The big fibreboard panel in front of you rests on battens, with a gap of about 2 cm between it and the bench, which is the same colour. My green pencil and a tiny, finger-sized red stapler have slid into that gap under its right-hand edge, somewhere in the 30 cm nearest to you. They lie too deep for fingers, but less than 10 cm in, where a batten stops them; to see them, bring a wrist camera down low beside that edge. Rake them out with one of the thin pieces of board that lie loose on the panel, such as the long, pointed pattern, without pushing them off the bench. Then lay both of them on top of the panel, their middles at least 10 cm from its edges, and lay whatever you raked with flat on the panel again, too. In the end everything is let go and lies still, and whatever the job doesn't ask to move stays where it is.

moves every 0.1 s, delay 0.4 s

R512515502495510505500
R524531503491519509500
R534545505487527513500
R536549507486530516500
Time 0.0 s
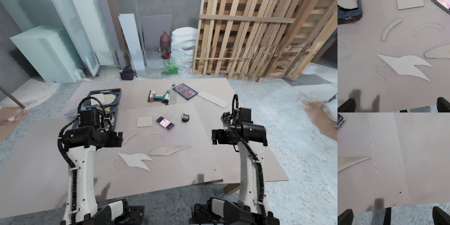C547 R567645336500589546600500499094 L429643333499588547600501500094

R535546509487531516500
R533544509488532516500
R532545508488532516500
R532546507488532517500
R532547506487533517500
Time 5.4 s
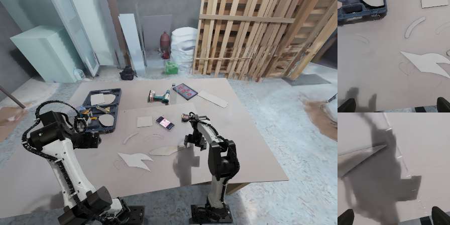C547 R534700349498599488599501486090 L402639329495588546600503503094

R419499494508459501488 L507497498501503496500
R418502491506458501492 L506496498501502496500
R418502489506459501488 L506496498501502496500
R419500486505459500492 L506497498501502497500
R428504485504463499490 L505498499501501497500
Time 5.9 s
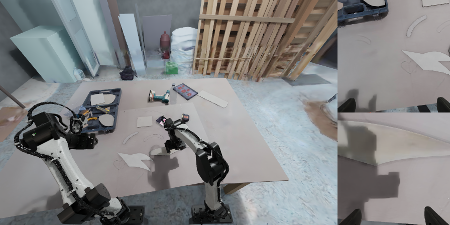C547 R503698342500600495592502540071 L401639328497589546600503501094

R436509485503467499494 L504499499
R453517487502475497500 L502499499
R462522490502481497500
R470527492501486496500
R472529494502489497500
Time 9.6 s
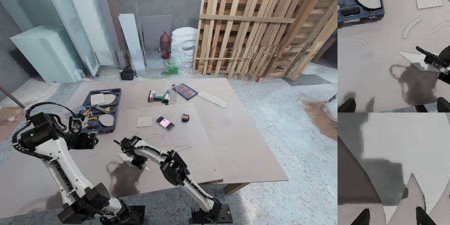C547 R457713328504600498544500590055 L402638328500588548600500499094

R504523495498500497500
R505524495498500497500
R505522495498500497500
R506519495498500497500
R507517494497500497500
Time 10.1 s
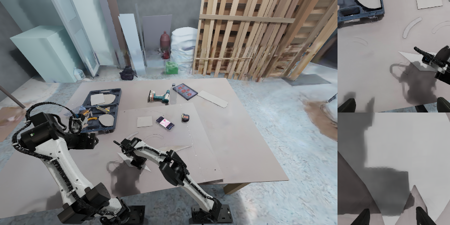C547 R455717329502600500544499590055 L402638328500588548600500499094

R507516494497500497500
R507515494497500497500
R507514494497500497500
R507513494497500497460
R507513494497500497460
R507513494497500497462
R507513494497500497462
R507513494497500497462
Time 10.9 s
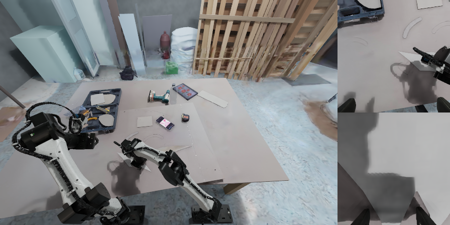C547 R455718329502600500544499590039 L402638328500588548600500499094

R507512494497500497490
R507512494497500496490
R507511494497500496490
R507511495498500497490
R500500500500500500490
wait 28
R503483499
R507467497500502500490
R516455496500504500490
R525446495500505500490
R537446494500507501490
R546448494501509501490
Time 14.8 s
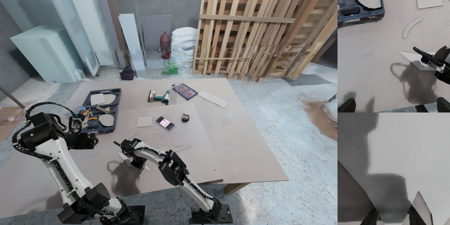C547 R455717329502600500544499590039 L402638328500588548600500499094

R548457497501510501490
R546467500501510502490
R545475499502510503490
R545477499502510503490
R530477502504508505490
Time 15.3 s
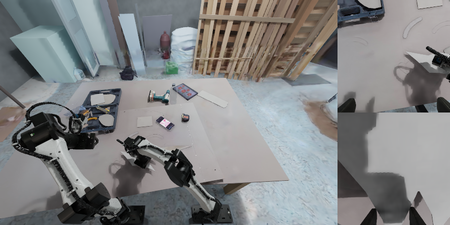C547 R467707326505600497549500587039 L402638328500588548600500499094

R528476504505508506490
R532478503505508505490
R542479500504509504490
R532478502504507504490
R531479502504507505490
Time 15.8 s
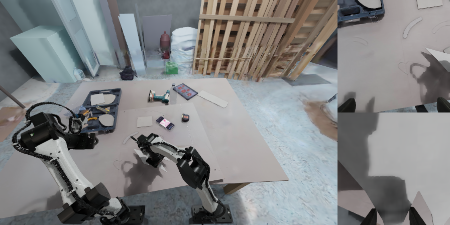C547 R483705325508600495557500582039 L402638328500588548600500499094

R533480501504507504490
R543482498503507503490
R534482499503505503490
R533482499504505504490
R535485497504505503490
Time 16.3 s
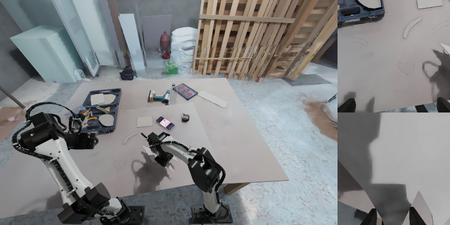C547 R497702325507600494565500576039 L402638328500588548600500499094

R544486494503506502490
R533485497503504503490
R532486496504503503490
R535488493503503502490
R544490490503505501490
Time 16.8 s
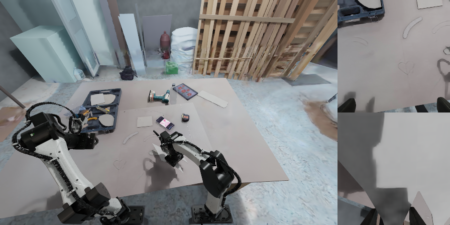C547 R513701325506600493573500568039 L402638328500588548600500499094

R534489493503504502490
R533490492503503502490
R535492490503503501490
R544493487503504501490
R533492490504503501490
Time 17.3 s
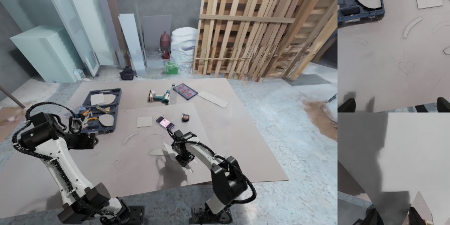C547 R526700324505600492578501562039 L402638328500588548600500499094

R532493490504502501490
R534495489503502500490
R543497485503503500490
R533495489503502500490
R532495489504501499490
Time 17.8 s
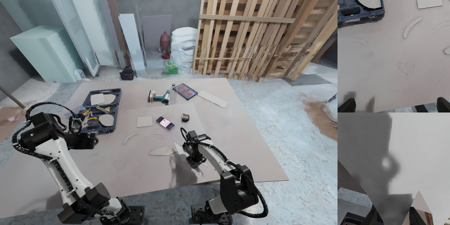C547 R540699321503600492583502556039 L402638328500588548600500499094

R535497488503501499490
R543499484503503499490
R534497487503501498490
R532497488504500498490
R534497488503500498490
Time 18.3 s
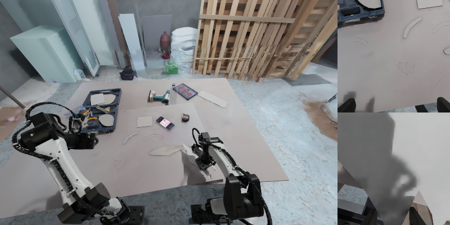C547 R554701317502600491587503549039 L402638328500588548600500499094

R542499485503502498490
R532497488503501498490
R530498486503499497490
R532499483503500497490
R538500479502502497490
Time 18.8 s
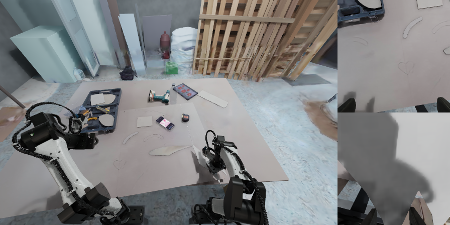C547 R569702313500600490591504541039 L402638328500588548600500499094

R538500474502503497490
R535500471502502497490
R529501471501501497490
R525501468501501497490
R522500465502501496490
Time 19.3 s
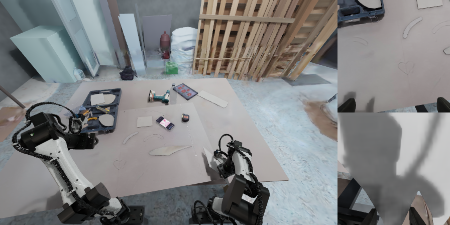C547 R583703307500600491594503534039 L402638328500588548600500499094

R519500464502501496490
R517499462501501496490
R516500461501500496490
R515501460501501496490
R513505460500500496490
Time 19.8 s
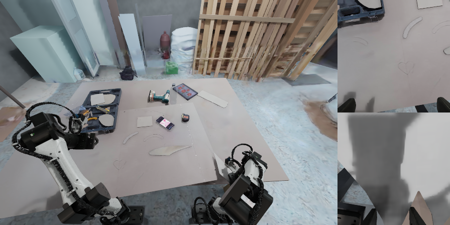C547 R594706294498600490597504524039 L402638328500588548600500499094

R513507464500500496490
R509506474500498496490
R507510484500497496490
R504515491500497496490
R502517493500499497490
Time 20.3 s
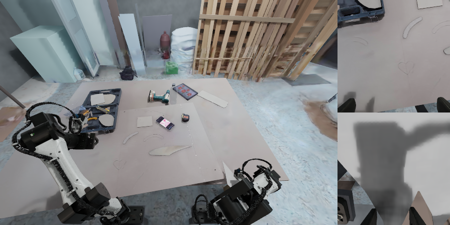C547 R600709279498600491599504517039 L402638328500588548600500499094

R501516494
R503513496
R503510497
R502509497
R501508496
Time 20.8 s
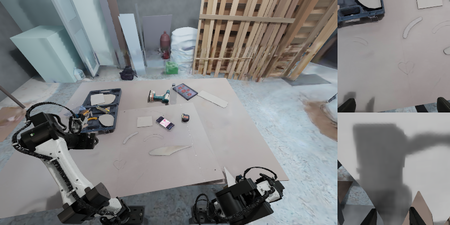C547 R602715275499600492598502517039 L402638328500588548600500499094

R500508496
R499508496
R499505496
R499502496
R499500497
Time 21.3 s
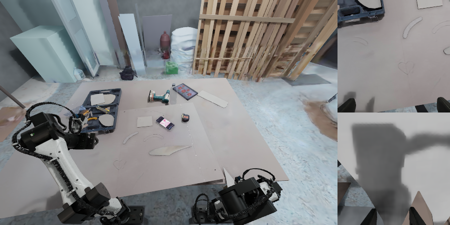C547 R602719275500600492598501518038 L402638328500588548600500499094

R498499496
R498499496
R498499496
R499498498
R500498499
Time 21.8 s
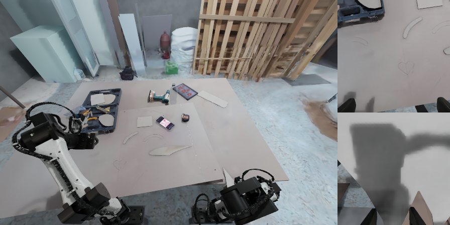C547 R603721275501600492598500518038 L402638328500588548600500499094

R501497500
R501498500
hold
hold
hold
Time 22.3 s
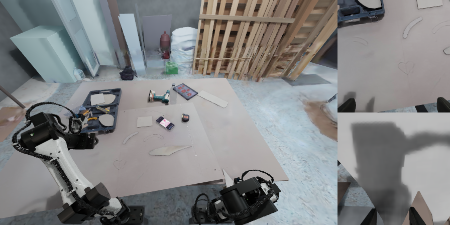C547 R602721274501600491598500518038 L402638328500588548600500499094

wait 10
R500500509499493500490
R499500517498485500490
R500500524498478499490
R500500527498475499490
R501500525498474499490
R503500525498474499490
R504501524499474499490
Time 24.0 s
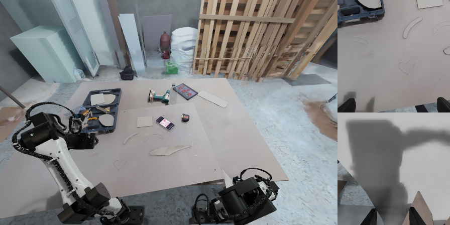C547 R601721278503600491596500529038 L402638328500588548600500499094

R504501525499473499490
R505501526499474499490
R505500528499474498490
R505500533500480498490
R505499537500485498490
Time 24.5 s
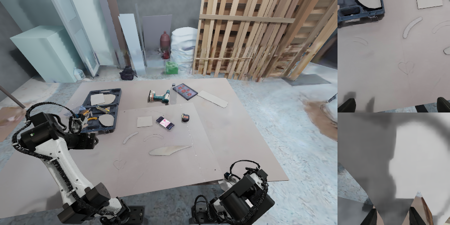C547 R599721285506599490583501555038 L402638328500588548600500499094

R504500540500490498490
R498502540500493500490
R494504538500497502490
R492505537500499504490
R491506537501500505490
